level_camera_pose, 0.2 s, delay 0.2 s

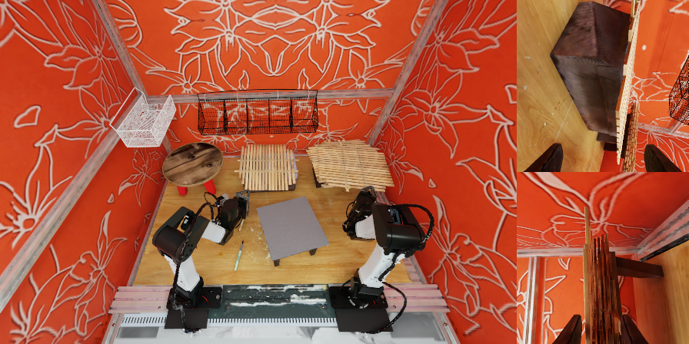R 472 772 551, 60 7 79, -4 100 -5, 33. L -77 809 551, 35 28 89, 10 -96 26, 68. Camera 909, -2 75 66, 100 3 0
R618693388560507579496600495033 L481702388535528589510404526068

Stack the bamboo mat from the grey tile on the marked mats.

R615699386525510596500599490059
